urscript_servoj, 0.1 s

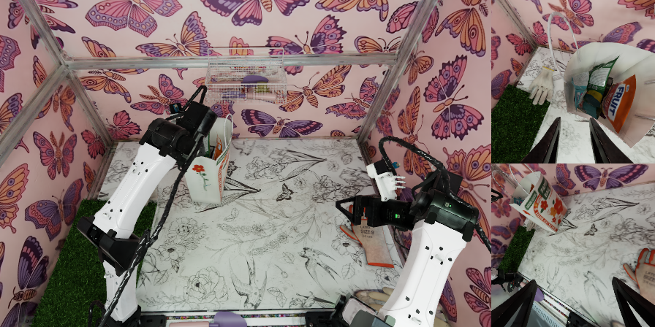R joints -34 66 83 -90 -49 -35, 223 -303 315, 59 52 -62, 30 -85 -42, 94. L joints -34 115 139 -85 -36 -41, 416 147 324, 65 27 -71, 31 -95 -8, 37. Camera -112 -30 898, 63 -1 -78, -2 -100 0
servoj([-0.5886, 1.1510, 1.4524, -1.5646, -0.8558, -0.6023]) # right
rq_move(0) # right
servoj([-0.6020, 2.0134, 2.4244, -1.4807, -0.6311, -0.7098]) # left
rq_move(155) # left

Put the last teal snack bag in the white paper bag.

servoj([-0.6151, 1.9488, 2.3813, -1.5092, -0.6448, -0.7318]) # left
rq_move(153) # left
